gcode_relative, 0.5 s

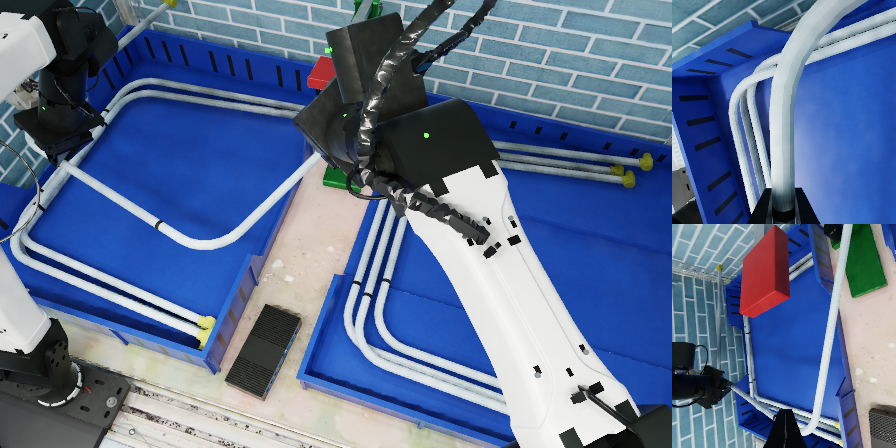R 322 -20 348, 53 54 -65, -14 -71 -70, 0. L 291 411 183, -22 39 -89, 90 -27 -34, 13. Camera -63 -160 800, 50 17 -85, 29 -96 -1

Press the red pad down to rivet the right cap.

T1 G91 G1 X37.0 Y2.8 Z20.8 A9.4 B0.9 C-11.9 S0.0
T2 G91 G1 X-0.8 Y0.3 Z0.1 A0.1 B0.3 C-0.2 S0.0
